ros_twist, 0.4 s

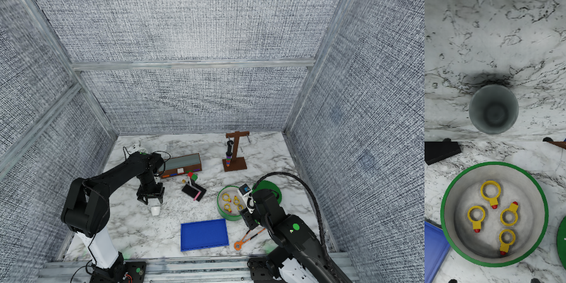R 185 -200 148, 54 30 -79, 51 -86 2, 52. L 256 203 67, -31 -1 -95, 3 -100 0, 64. Camera -61 -66 846, 66 -1 -76, -3 -100 -1

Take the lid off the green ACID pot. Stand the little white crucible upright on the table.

right_twist: {linear: {x: -0.059, y: -0.022, z: -0.054}, angular: {x: -0.93, y: 0.09, z: 1.16}}
right_gripper: {position: 0.056}
left_twist: {linear: {x: -0.035, y: 0.000, z: -0.066}, angular: {x: 0.00, y: -0.01, z: -0.07}}
left_gripper: {position: 0.064}
